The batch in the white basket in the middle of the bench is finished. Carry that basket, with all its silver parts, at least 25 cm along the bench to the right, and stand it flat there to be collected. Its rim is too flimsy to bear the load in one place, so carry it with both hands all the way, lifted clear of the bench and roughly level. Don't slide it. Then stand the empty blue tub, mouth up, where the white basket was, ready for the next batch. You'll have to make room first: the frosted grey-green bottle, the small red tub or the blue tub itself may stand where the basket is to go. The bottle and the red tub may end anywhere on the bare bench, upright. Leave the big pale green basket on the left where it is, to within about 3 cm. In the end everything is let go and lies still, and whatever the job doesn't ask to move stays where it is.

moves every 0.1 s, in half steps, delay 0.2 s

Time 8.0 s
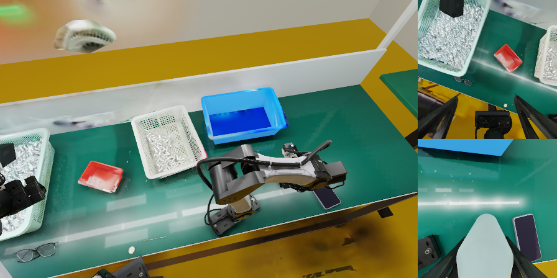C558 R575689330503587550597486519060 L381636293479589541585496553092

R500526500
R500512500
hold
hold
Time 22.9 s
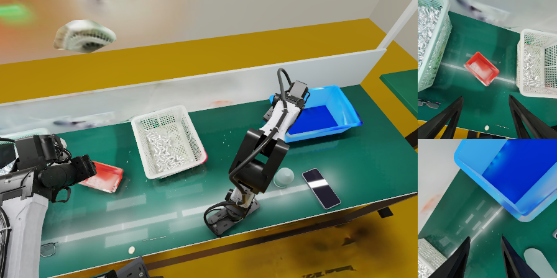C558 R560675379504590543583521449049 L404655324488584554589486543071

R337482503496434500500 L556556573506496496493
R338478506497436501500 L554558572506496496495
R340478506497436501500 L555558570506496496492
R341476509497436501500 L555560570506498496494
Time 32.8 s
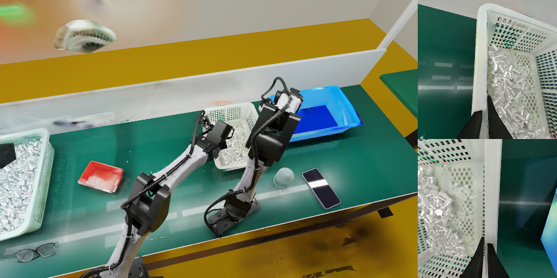C558 R558696382475595519595520522004 L506696374507575566594473521004

R490518498500502509497 L492506503502502505497
R489516499498502508497 L492504503500502504497
R489516499498502508497 L492504503500502504497
R489516499498502508497 L492504503500502504497
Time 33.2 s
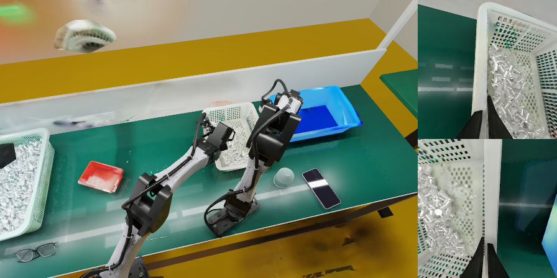C558 R558697382475595521595521522004 L506697374506574567594473521004

R489516499498502508497 L492504503500502504497
R489516499498502508497 L492504503500502504497
R489516499498502508497 L492504503
R490516498498502508497 L492504503500502504497
R490516498498502508497 L495504502500502504497
R490516498498502508497 L496504500500504504497
R489516499498502508497 L496504500500504504497
R489514499498502508497 L497504501500504504497
R490514498498502508497 L497504501
R490514498498502508497 L497504501
R489514499498502508497
R489516499498502508497
R490516498498502508497
R490516498498502508497
R490514498498502508497 L498504499
R489514499498502508540 L498504499500502504540
R490516498498502508540 L497504501500502504540
R495512497497502505530 L497502501501502503531
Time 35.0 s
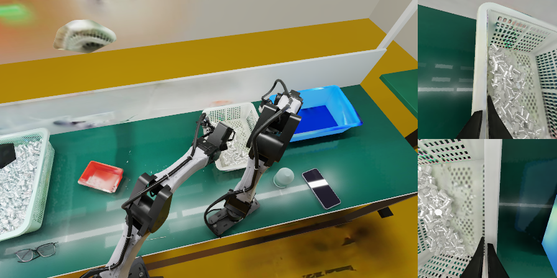C558 R558697382473594521595522522019 L506697374506574567594474520019

R503504499498500499508 L497500501499500502508
R505502498
R507504499
R507504499
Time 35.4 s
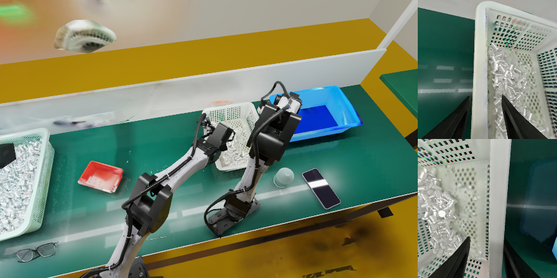C558 R556699382470593521594525522049 L506697374506574567595475519049

R507504499
R517470506501502494500 L498460499504498497500
R529434514506502492500 L495424496507498494500
R540396514510502489500 L495374491511498490500
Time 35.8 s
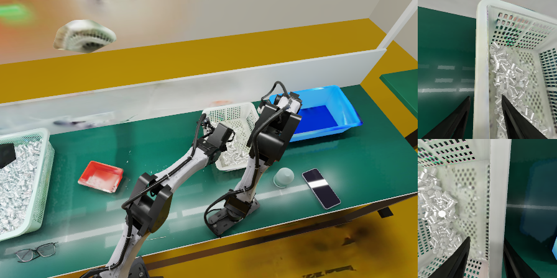C558 R556698382470593521594526522049 L505698373504575566596478519049

R548370511510502487500 L494324490515498487500
R572370503513520486500 L495280491519498483500
R599376500518540484500 L496262494522498482500
R614414488517562488500 L455306468515496487500
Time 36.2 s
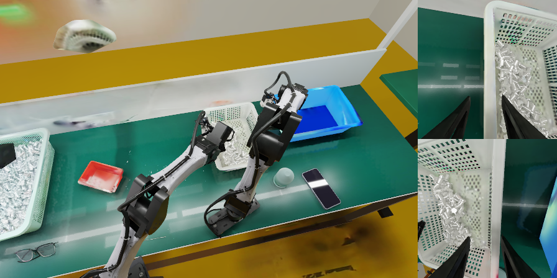C558 R560685384470593522594525521049 L502687370503577564596480520049

R612444478513578491500 L415360442506492492500
R612460478512586494500 L376402420497490496500
R611466475509590495500 L358424417496488498500
R615468472509594495500 L354436416495488497500
